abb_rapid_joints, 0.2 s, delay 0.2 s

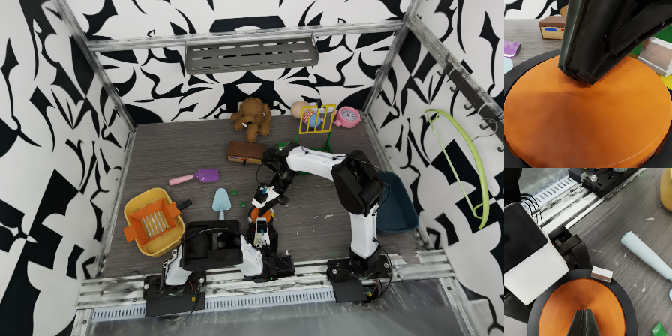R joints 37 112 80 -65 -50 -101, 187 4 112, -54 56 -63, 71 70 1, 0. L joints -92 117 44 -1 -75 -73, 168 8 37, 96 -5 -26, -6 -100 0, 62. Camera -181 50 940, 56 -3 -83, -8 -100 -2
T_ROB_R: MoveAbsJ [37.5,112.5,79.9,-64.6,-50.4,-100.9], vmax, fine, tool0;
T_ROB_R: g_MoveTo 0.0;
T_ROB_L: MoveAbsJ [-91.6,116.8,43.6,-0.8,-74.6,-73.4], vmax, fine, tool0;
T_ROB_L: g_MoveTo 62.1;

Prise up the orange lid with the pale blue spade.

T_ROB_R: MoveAbsJ [36.3,111.7,81.9,-67.7,-50.2,-102.0], vmax, fine, tool0;
T_ROB_R: g_MoveTo 12.8;
T_ROB_L: MoveAbsJ [-91.2,116.5,42.8,0.7,-74.5,-72.3], vmax, fine, tool0;
T_ROB_L: g_MoveTo 20.6;
